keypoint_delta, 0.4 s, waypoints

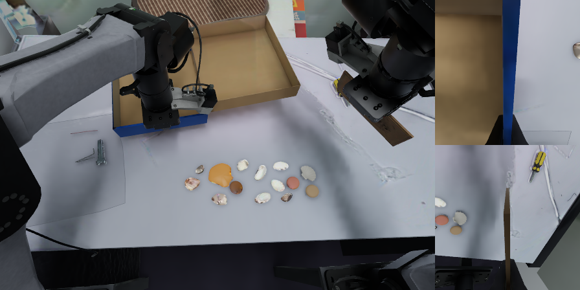R 275 343 242, 32 93 20, 78 -37 50, 3. L -100 493 280, 0 100 -1, 20 -1 -98, 7. Camera 560, 3 91 42, 100 -4 0

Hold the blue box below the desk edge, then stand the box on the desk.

R500500500504498503497501498 L463494403487499508507499495
